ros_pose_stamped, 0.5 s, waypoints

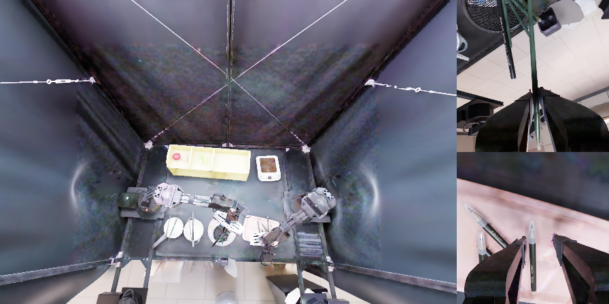R -189 -208 26, 3 2 -100, -15 99 2, 23. L -188 8 240, -49 16 -86, -53 -84 14, 5. Camera -216 3 1248, 44 -1 -90, 2 -100 2
right_pose: {position: {x: -0.1895, y: -0.2084, z: 0.0264}, orientation: {x: -0.073, y: 0.997, z: 0.009, w: 0.015}}
right_gripper: {position: 0.0227}
left_pose: {position: {x: -0.1876, y: 0.0081, z: 0.2398}, orientation: {x: -0.921, y: 0.285, z: 0.267, w: 0.005}}
left_gripper: {position: 0.0047}

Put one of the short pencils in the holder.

right_pose: {position: {x: -0.1851, y: -0.2138, z: 0.0120}, orientation: {x: -0.068, y: 0.997, z: 0.000, w: 0.021}}
right_gripper: {position: 0.0223}
left_pose: {position: {x: -0.1875, y: 0.0080, z: 0.2395}, orientation: {x: -0.921, y: 0.285, z: 0.267, w: 0.005}}
left_gripper: {position: 0.0000}
